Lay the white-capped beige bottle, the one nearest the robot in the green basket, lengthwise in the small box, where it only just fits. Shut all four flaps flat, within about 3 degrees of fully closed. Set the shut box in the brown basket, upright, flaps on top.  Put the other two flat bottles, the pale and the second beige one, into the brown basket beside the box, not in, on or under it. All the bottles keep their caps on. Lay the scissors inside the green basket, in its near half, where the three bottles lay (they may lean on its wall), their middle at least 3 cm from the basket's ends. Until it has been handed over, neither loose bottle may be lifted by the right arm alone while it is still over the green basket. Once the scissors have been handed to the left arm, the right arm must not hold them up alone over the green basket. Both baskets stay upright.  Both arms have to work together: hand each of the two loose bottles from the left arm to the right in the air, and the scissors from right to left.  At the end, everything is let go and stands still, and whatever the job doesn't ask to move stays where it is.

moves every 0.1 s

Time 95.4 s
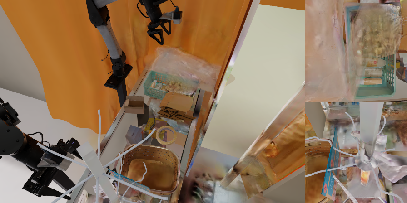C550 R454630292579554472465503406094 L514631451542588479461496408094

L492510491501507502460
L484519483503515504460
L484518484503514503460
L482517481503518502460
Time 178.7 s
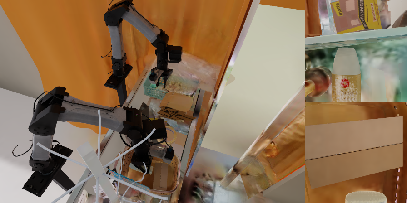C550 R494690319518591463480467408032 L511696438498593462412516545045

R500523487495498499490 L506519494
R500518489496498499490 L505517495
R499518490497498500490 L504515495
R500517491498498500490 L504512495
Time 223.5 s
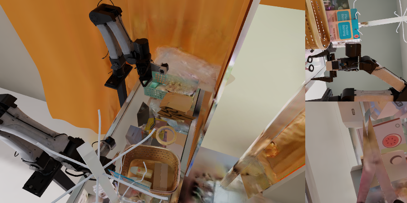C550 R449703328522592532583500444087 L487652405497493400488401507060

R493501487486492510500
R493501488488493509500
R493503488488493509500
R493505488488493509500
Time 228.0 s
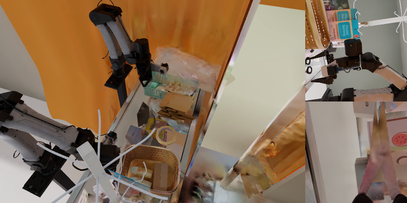C550 R448703331509596525589503455087 L487652405497493400488401507060

R488503506502500504500
R489504505502501504500
R489504505501501504500
R489504505501501504500
R500500500500500500500
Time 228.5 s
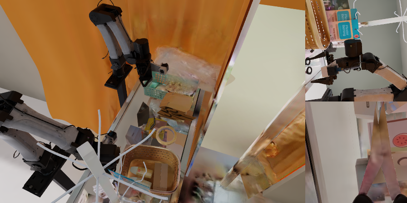C550 R448703332509596525589503455087 L487652405497493400488401507060

R500500500
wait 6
R498500501
R496502503501500501500
R493503505501500502500
R491504507501500503500
R488505509502500504500
R485505509502500505500
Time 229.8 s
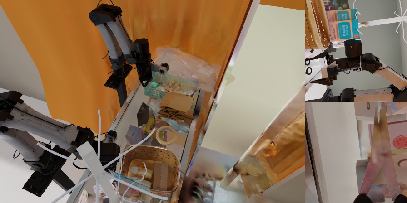C550 R448703333509596525590503456087 L487652405497493400488401507060

R482504509502501506500
R480503509503501507500
R480503508503501507500
R479503507503501507500
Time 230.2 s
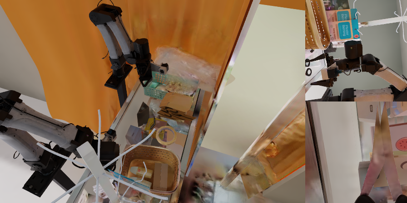C550 R447703334509596526590504456087 L487652405497493400488401507060

R477503508502500508500
R478503507502500508500
R480503506502500508500
R482503504502501507500
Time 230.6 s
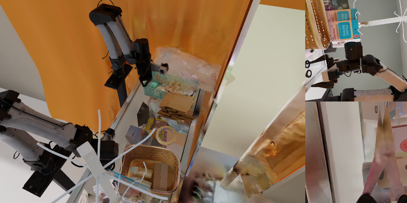C550 R446702335508596527590505456087 L487652405497493400488401507060

R483505504501501506500
R483505504501501506500
R500500500500500500500
R500500500
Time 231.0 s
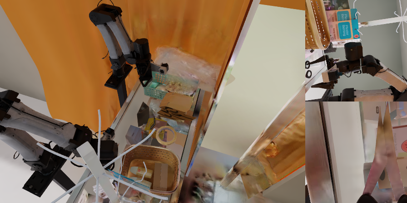C550 R445702336508596528590505456087 L487652405497493400488401507060

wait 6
R502497499500500500506
R504494498500500500506
R507494495499500499500
R510495494
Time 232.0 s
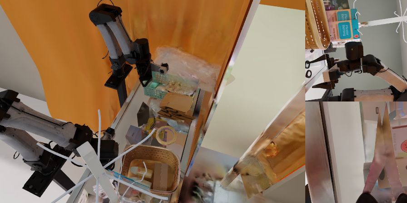C550 R446701336508596528590506456093 L487652405497493400488401507060

R509497494499500498500
R509499492498500497500
R510499492498500497500
R511499491498500496500
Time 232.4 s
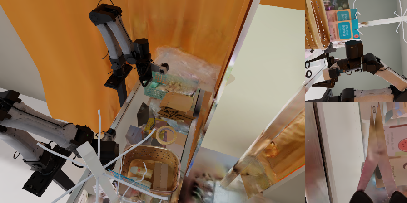C550 R447702334508596528589506455093 L487652405497493400488401507060

R510498492498500497500
R509498493498500496500
R509497495498499497500
R508498496498499497500
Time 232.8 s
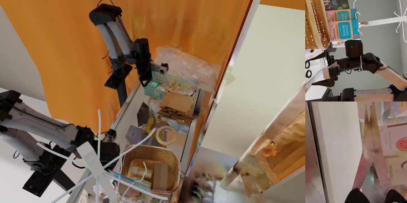C550 R448702334508596527589505455093 L487652405497493400488401507060

R507498496498500497500
R507498496498500497500
R506498496498500497500
R506498496498500498500
R506498496498500498500
R506498496498500498500
R506498496498500498500
R506498496498500498500
R505498496
R504499496
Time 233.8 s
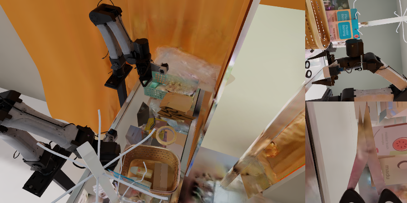C550 R449701333510596527589504455093 L487652405497493400488401507060

R502500497
R502500498
R501500498
R501500498
R502500498
R502500499
R501500499
R502500499
R501500499
R502500499
hold
R501503498
R501506498
R501508498
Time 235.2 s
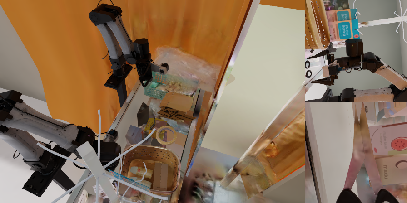C550 R450702333510596526589503455093 L487652405497493400488401507060

R499510498
R497512497
R495513497
R495514498
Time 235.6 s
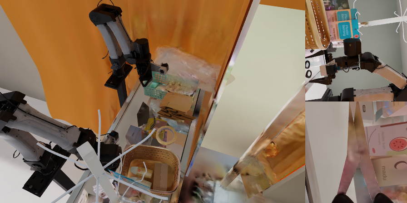C550 R450704332511596526589502455093 L487652405497493400488401507060

R495514498
R496511499
R500500500
R500500500500500500500
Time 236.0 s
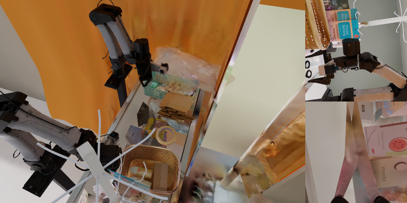C550 R451705332511596526589502455093 L487652405497493400488401507060

hold
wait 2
R499500500500500500460
R499500500500500500460
R499500500500500500460
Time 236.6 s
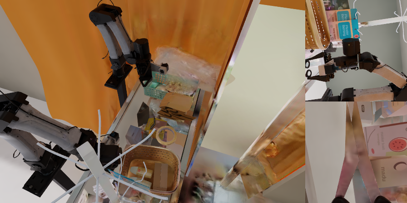C550 R451705332511596526589502455070 L487652405497493400488401507060

R499501500500500500460
R499500500500500500460
R499500500500500500460
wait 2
R499489506
R498478512
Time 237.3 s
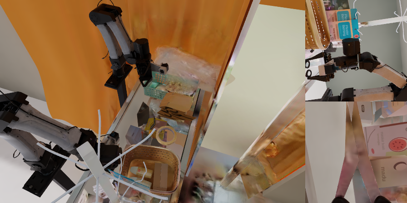C550 R451705332511596526589502455070 L487652405497493400488401507060

R502467520
R505462528
R505465529
R503468529501505504490
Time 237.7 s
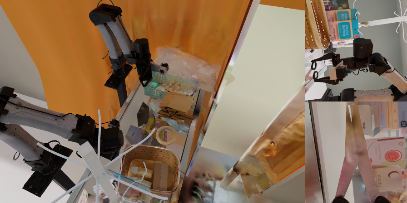C550 R453694341513596527591500458070 L487652405497493400488401507060

R503469528502508506490
R503468528503509507490
R503470528505513512490
R502473527507516517490
